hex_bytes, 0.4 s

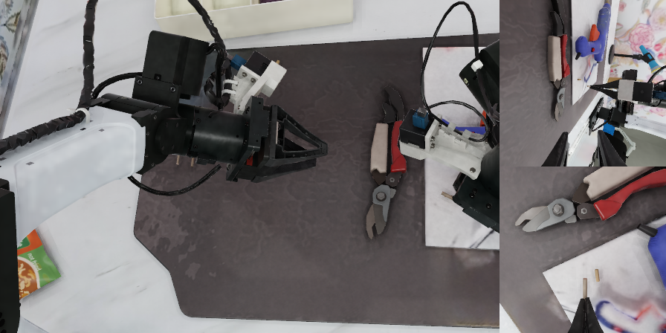R 131 668 234, -28 96 5, 54 11 83, 2. L -42 617 284, 90 44 -7, 44 -90 -3, 28. Camera 719, -17 90 40, 98 18 0

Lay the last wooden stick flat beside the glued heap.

90D6E082396495BB18FFF800800800800800800B22
